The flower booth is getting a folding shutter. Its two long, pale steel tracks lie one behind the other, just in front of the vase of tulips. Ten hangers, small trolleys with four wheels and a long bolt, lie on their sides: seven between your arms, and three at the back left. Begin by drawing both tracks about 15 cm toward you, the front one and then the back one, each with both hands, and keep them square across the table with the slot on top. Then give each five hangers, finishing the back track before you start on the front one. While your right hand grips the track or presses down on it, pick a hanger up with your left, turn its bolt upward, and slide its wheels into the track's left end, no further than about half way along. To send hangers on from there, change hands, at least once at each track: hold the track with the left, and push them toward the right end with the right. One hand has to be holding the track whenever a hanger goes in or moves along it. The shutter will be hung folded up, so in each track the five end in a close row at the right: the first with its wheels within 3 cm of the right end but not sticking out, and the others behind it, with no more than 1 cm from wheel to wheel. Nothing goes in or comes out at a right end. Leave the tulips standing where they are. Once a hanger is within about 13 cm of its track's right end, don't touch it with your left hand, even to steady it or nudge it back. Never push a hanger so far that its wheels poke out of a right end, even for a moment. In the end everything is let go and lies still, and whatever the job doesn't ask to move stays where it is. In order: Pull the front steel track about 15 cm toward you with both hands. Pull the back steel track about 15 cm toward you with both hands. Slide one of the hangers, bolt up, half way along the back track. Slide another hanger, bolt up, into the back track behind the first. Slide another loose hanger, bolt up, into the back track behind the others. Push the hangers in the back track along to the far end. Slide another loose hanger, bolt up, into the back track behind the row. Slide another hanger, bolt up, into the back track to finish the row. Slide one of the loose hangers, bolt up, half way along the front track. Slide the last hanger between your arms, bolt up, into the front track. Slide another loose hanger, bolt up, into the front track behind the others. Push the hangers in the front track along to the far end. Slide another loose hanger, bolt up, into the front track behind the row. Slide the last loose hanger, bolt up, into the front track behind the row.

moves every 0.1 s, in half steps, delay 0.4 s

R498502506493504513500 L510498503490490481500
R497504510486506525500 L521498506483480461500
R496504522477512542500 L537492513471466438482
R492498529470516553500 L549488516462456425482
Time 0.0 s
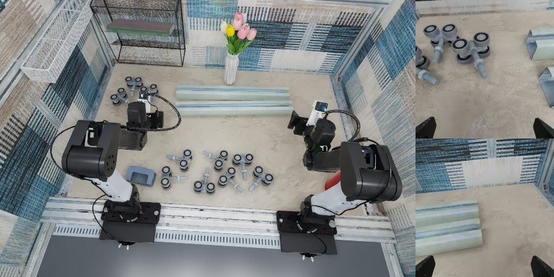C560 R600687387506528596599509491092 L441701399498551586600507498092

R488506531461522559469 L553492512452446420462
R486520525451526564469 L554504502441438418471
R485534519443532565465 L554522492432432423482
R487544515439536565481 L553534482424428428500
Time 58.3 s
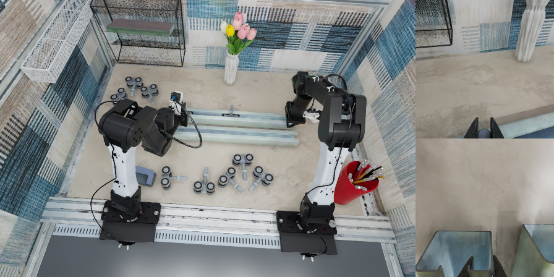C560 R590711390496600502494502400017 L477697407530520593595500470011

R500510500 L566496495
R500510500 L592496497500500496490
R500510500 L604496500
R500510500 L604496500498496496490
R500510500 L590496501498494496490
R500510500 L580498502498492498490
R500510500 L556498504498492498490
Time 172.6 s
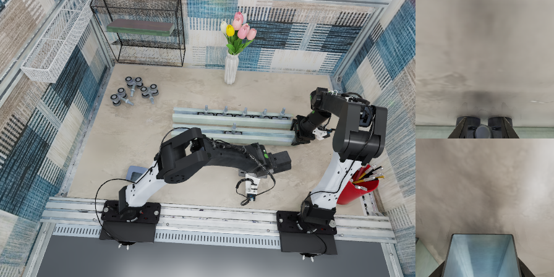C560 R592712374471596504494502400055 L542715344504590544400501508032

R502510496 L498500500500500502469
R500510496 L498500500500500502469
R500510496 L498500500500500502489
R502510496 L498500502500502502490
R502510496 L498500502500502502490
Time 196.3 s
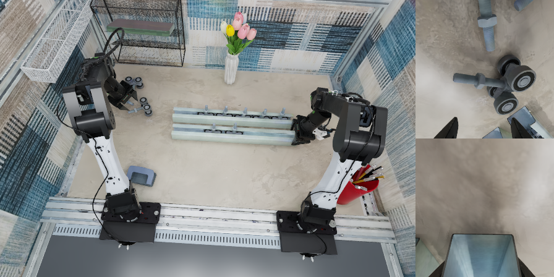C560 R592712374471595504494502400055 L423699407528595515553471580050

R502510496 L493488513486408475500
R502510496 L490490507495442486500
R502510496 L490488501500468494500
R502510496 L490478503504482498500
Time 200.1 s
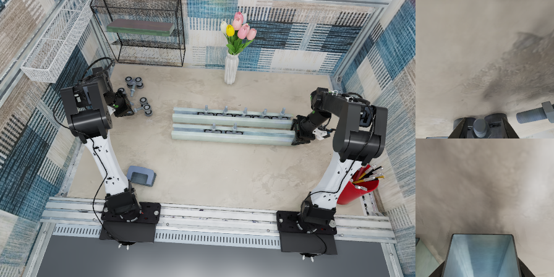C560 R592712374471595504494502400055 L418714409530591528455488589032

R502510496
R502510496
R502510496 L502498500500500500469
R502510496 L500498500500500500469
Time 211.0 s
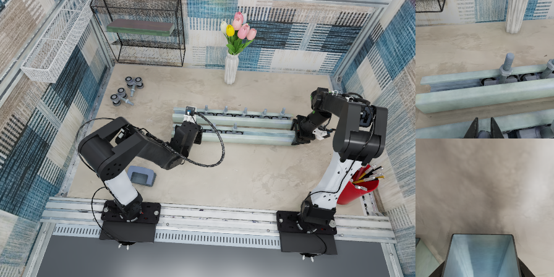C560 R592712374470595504494503400055 L488698384518540590598499480011

R502510496 L494500500
R502510496 L496500500
R502510496
R502510496
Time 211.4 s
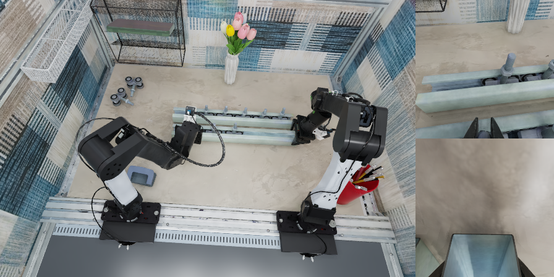C560 R592712374470595504494503400055 L488698384517540590598500482011

R502510496
R502510496 L500502498500502500514
R502510496 L500502498500502500510
R502508496498500498514 L497488490500500500524
R502506496 L492496477494500504515
R500490496498500498515 L485494461487500507509
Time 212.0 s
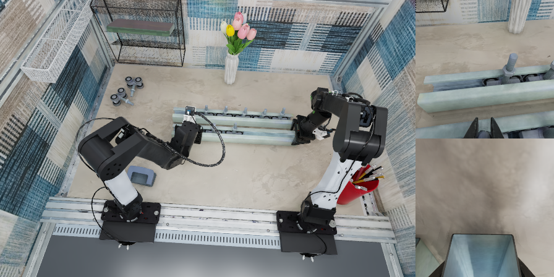C560 R592712374470595504494503400055 L487698385516540590598500482011

R498468502500500498505 L484492449479500508500
R498436504 L480506451462498501500
R498406506 L479522462447496494500
R489390509508494497500 L476548472431490487511
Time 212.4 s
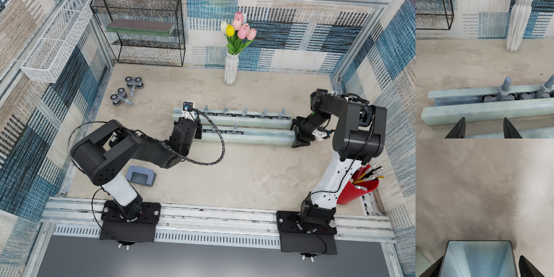C560 R592713373471596503494501400069 L488688386517532593599494484035

R480384504512488495500 L474570472419490484511
R446398500519464488500 L468584472406480477529
R418412500527444482500 L465588467397474472524
R386424503536422475488 L465594461389462463517
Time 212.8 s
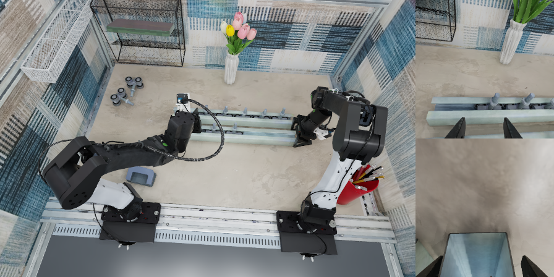C560 R593711373472596501494499400072 L487675382519531593598484485036

R372430504542410473488 L463608457378452455505
R368438504548406470474 L460628449368438452500
R370440510550406470481 L457636441364428449500
R371442516554408472489 L461640435364420451500
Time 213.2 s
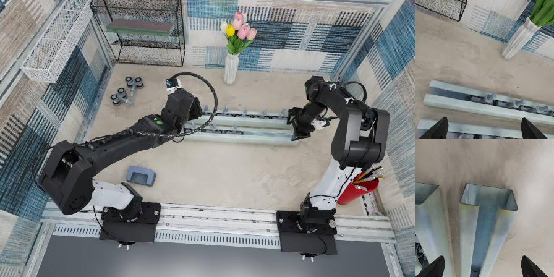C560 R584698374477597504512507401070 L484668386518553583591459505070

R369440522556410474500 L462640427366414452500
R366442525558412475500 L466638424372412456500
R362440527560412477500 L470634424376410460500
R358440529563414479500 L476622424393426470500
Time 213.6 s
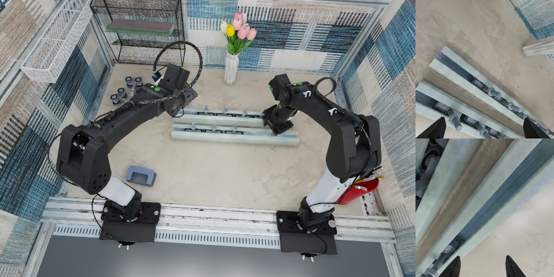C560 R561693372486598513560518422042 L479673391517580558567447552073

R352440532565414481500 L482610425410442479500
R346444534565418483500 L490586425433466489500
R340446537565418485500 L495566430447484494500
R338444537565422489500 L497552434458492497500
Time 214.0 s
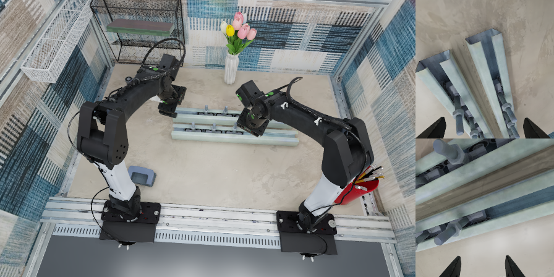C560 R539690372489595528591522464041 L473687393522594525525470592073

R338440535566426493500 L495548434460496499500
R360448531556440498500 L493548434460496501500
R384456527548454502500 L493548434460498501500
R424462524533474507500 L493548434460498501500
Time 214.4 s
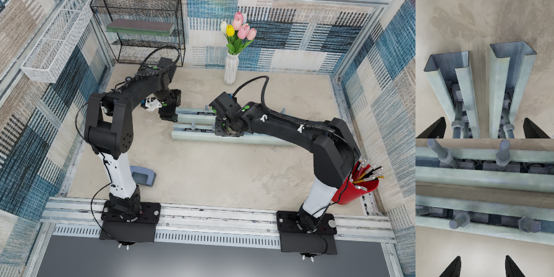C560 R520689372484589542599515506041 L471694393525596514507484598073

R453466520523486508500 L493548434460498501500
R469464516515494511500 L491542439464498503500
R477464514513496509500 L490530447470498502500
R479468510511496509500 L491516457478498502500
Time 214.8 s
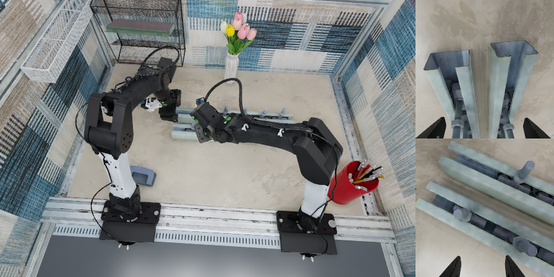C560 R500691374473580553591503542041 L471694392526596513506485599073

R479468510511496509500 L494508468486500503500
R479470508509496509500 L494506480492500503500
R481470508509496507500 L497502490
R482472505507496508500
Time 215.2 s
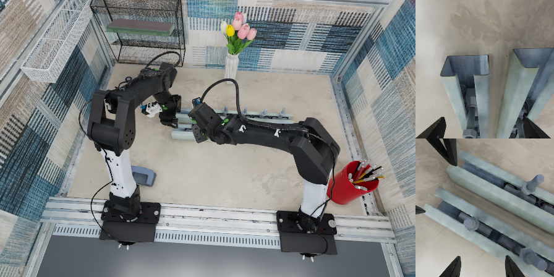C560 R498690375471578556589501545041 L471699388526597502505496600073

R486476505506498506500
R488478505504498506500
R492480503
R494482502
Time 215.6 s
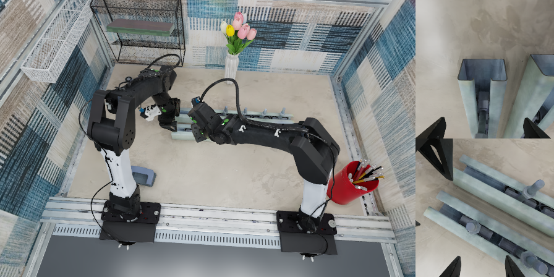C560 R497689375470577557589502545041 L470700385525597497505502600073

R496486502
R498490500
R500492500
R500494500
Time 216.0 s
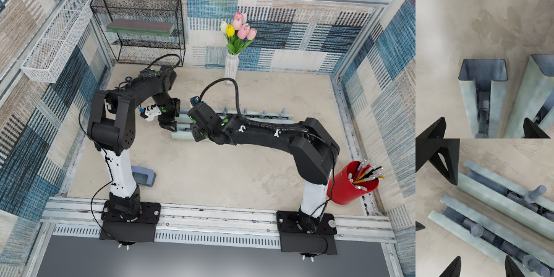C560 R496688376468575558589502546041 L470700384525597497505502600073

R500494500
R500494500
R500494500
R502496500
R502496498
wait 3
R502506498
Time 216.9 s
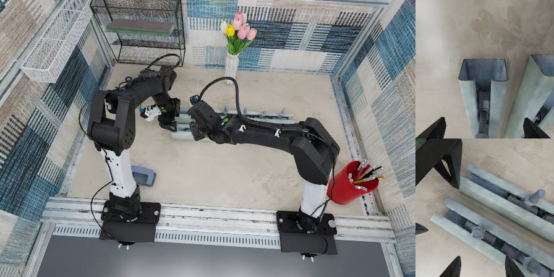C560 R495687376468575558589502546041 L470700384525597497505502600073

R502504498
R492514507 L500510502
R485522515 L498522504504500500500
R476534524 L498540502
R470552532 L498552502
R475566536 L498556506
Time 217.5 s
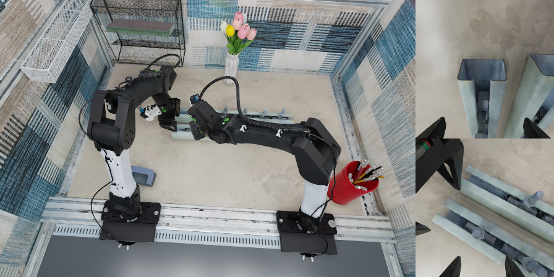C560 R495686376467574558589503546041 L470700385525597497505501600073

R481568534 L501560510
R488552529 L498556506500500500500
R492538525 L498548500496500500500
R495528518 L498532500
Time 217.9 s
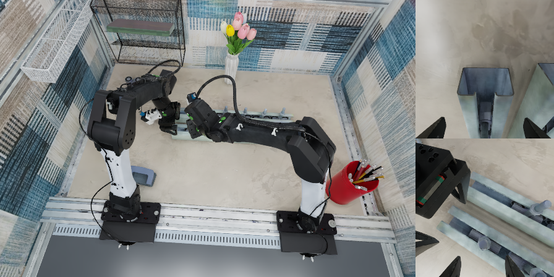C560 R492687378466573559588504547041 L470705384525597498505501600073

R495526514 L498520500
R499528512 L498516500
R499530512 L496516498
R501530512 L496516496
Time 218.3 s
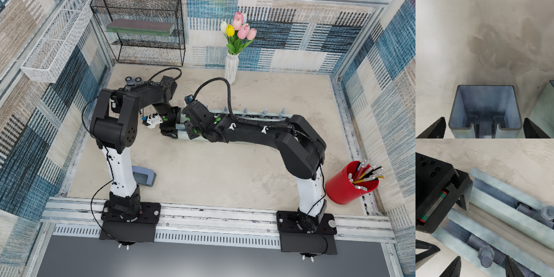C560 R490692381466574558588503547041 L470712384525597498505501600073

R501530512 L496516496
R503528508 L496512496
R502516504 L496508498
R498504502
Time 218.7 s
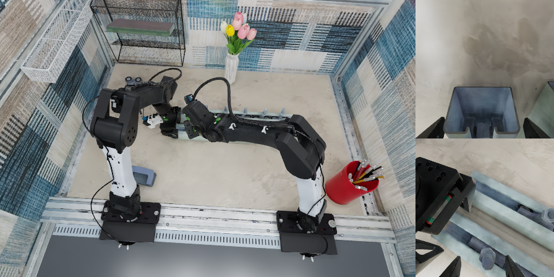C560 R489692381465573558588504547041 L470712384525597499505500600073

hold
hold
hold
hold
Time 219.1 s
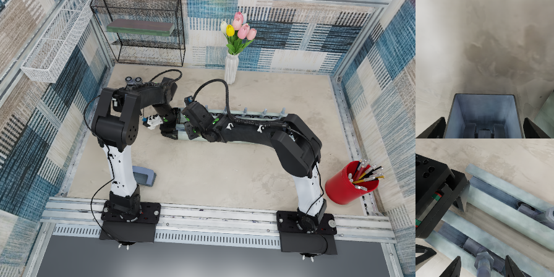C560 R490696382467575558588503547041 L470714384525597497505502600073

hold
R500502500500500500460 L500500498500500500472
R500500500500500500460 L500500498500500500472
R500500500500500500482 L500500498500500500485
R500502498500500500490 L500500500500500500491
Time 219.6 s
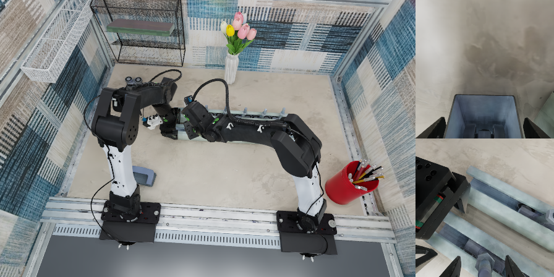C560 R489695382467574558588503547041 L470714384525597497504502600073

R500502498500500500490 L500500500500500500491
R500502498500500500490 L500500500500500500491
R514498505502502494490 L500504500
R529494512503506488490 L500506502
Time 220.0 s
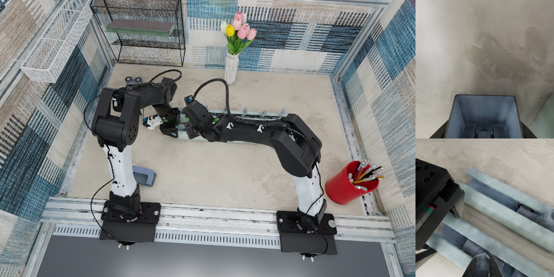C560 R490695383467574558588503547011 L470714384525597497504502600055

R549490512505508486490 L500510500
R572486516507510481490 L500510500
R597486514507510483490 L500510500
R621486509507508485490 L500510500
R639488507507508485490 L500510500
R645488507507508483490 L500510500
R641488505507508485490 L500510500
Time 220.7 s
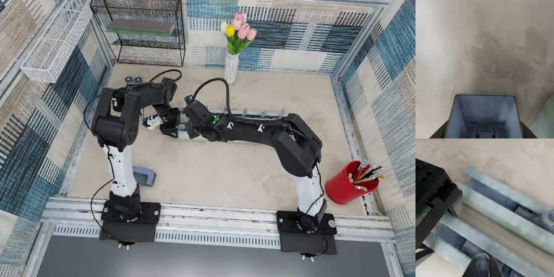C560 R491695383467574558588501547011 L470714384525597497504502600055

R637486505507508485490 L500510498
R635488505507508487490 L500510498
R633488506507506487490 L500510498
R631486504507506487490 L500510498
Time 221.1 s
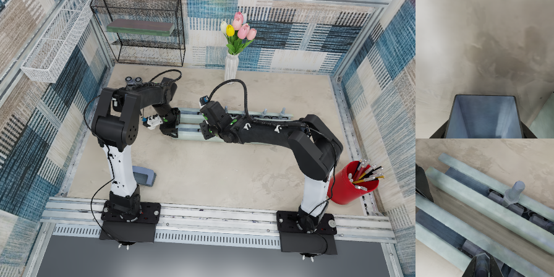C560 R506695382468575558588501547011 L470714384525597497504502600056

R629488504509506487490 L500510498
R618490501507506487490 L500510496
R608494498507506487490 L500510496
R596496494505504488490 L500510496
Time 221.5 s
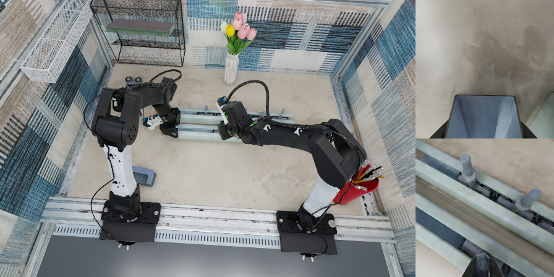C560 R522695382468575557588502547011 L470714384526597498504501600055

R588500493503504488490 L500510496
R571504490501506488490 L500510496
R559508489499506488490 L500510496
R541506489499506490490 L500510496
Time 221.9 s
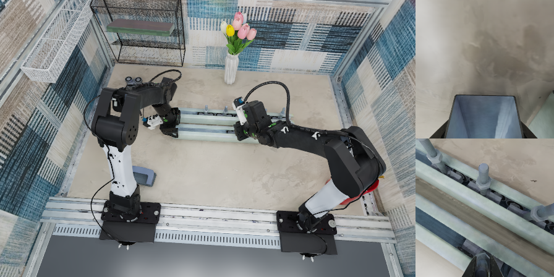C560 R536695381468576557588502547011 L470714384526597498504501600055

R531504490499504492490 L500510496
R523502490500504494490 L500510496
R517498491500502498490 L500510496
R517498491 L500510496
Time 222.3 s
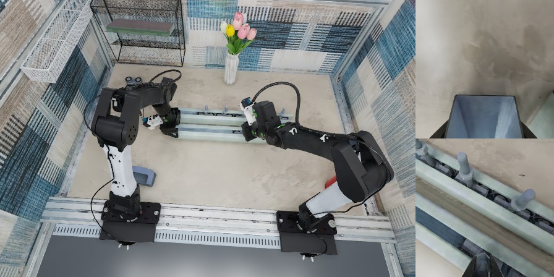C560 R541695381468576557588502547011 L470714384526597498504501600055

R517498491 L500510496
R517498491 L500510496
R517498491 L500510496
R517498491 L500510496
R517498491 L500510496
R516498495 L500510496
R512498497 L500510496
R508498497 L500510496
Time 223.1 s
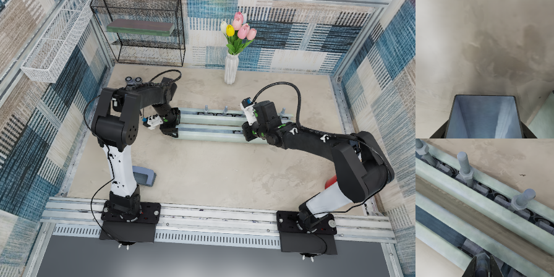C560 R542695381467576557588502548011 L470714384526597498504501600055

R504498498 L500510496
L500510496
L500510496
L500510496
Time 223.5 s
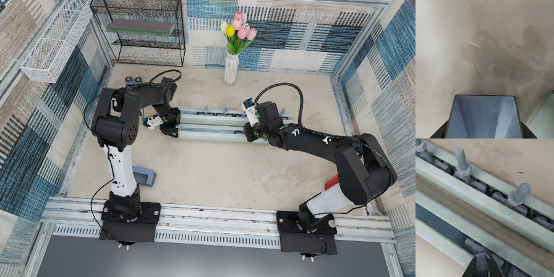C560 R543695380468576557588502547011 L470714384526597498504501600055

L500510496
L500510496
R500500500502500500514 L500510496
R500500500500500500511 L500510496
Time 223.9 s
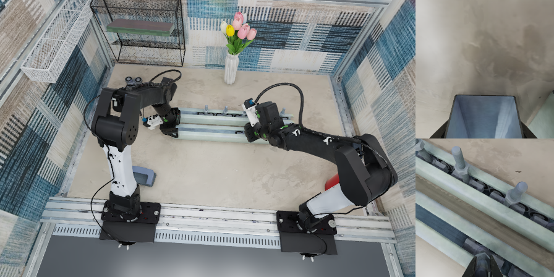C560 R544695380469576557588501547011 L470714384526597498504501600055

R502490494500500500527 L500508496500500502509
R497484488500496502517 L500508496
R506464477494502506510 L500500496500500502515
R516446471489508511500 L500492496498500502515
R532438473474530522500 L500466498498500502514
R543434485460548531500 L500438502500500500505
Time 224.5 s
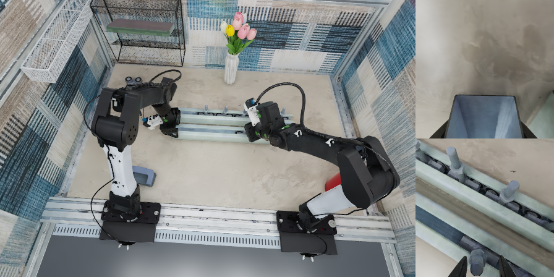C560 R545694379471576558589499545034 L470714384526597498504501600055

R558444493445572540522 L500414506
R567462489432584548522 L499396508504502502500
R575488482422598552525 L479400516510510505500
R579510478414608555514 L458414523513516511500
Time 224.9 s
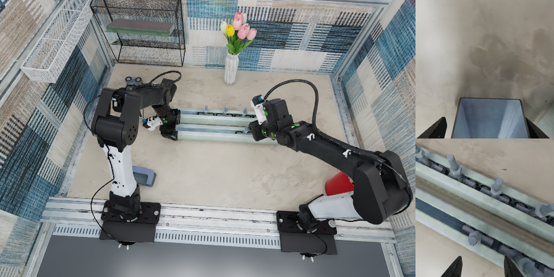C560 R550684376473577558593504538039 L469715383525597496504503600073

R578538474412614557507 L425440538516524519488
R574550474416616557500 L402454552518530525488
R568564477422616552500 L389466563518536529482
R561572481428614550500 L385476567515538533488
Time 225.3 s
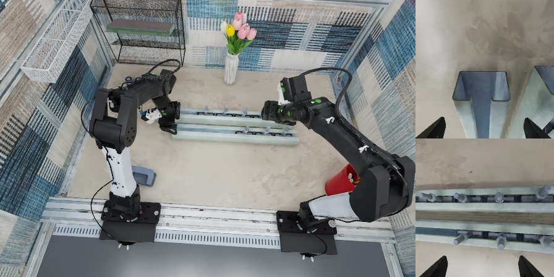C560 R562673378480583552597525499067 L470706385525597497505502600074

R555580488433612545500 L387484567511540535493
R552584492437610543500 L387484567509542537500
R542584497447594536500 L385480569507542538500
R532582501456580532500 L383478569505540538500
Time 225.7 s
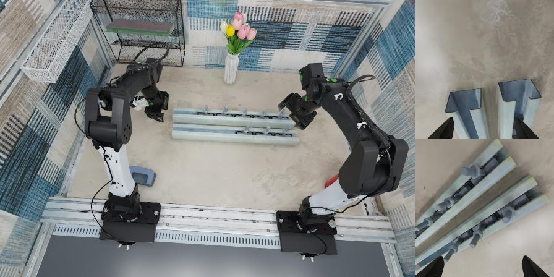C560 R580678376484595527563531429074 L455699395516599504517493598055

R512564505472552522500 L387478567501538538500
R498550506481532518500 L391480563499536538500
R489532507491516513500 L412490549499528532500
R486524505493510513500 L433498537498522524500
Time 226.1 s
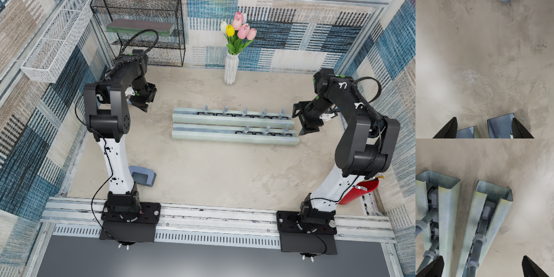C560 R591690374479597509514512402074 L438699406502600508535492593051

R484524501493506513500 L459502517497512516500
R486524499491504513500 L479500510499506510500
R486524497491504511500 L489492507501504508500
R486524497491504511500 L490488507502502506500
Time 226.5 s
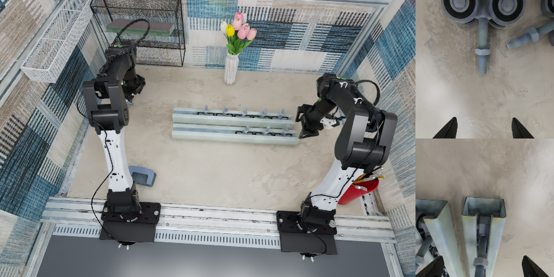C560 R593695375477597506497506400074 L423699417489599510549497587051

R488520497493504509500 L490488507502502506500
R492512499494502506500 L492488507502500506500
R496504498 L492488507502500506500
L492488507502500506500
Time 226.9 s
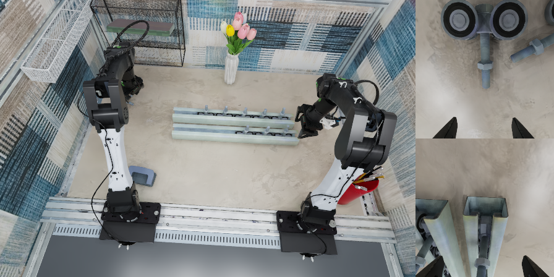C560 R593696375475597506496505400074 L420701417486599508552500585051

L492488507
L494490506
L496494504
hold
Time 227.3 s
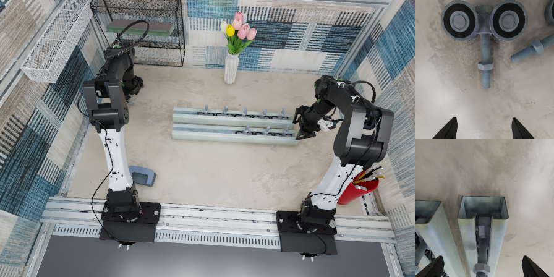C560 R591698375472596503495502400074 L420701417486599508552501585051

hold
hold
hold
hold
